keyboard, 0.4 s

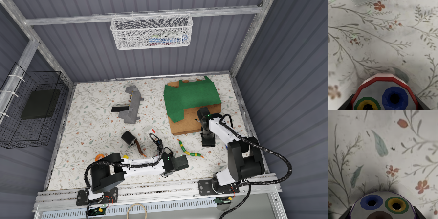R 229 927 339, 15 99 -2, -6 -1 -100, 64. L -25 945 249, -13 86 49, 97 0 26, 64. Camera 962, -1 86 51, 100 1 0

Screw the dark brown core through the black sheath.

R> w1 z24 L> r1 w1 z24
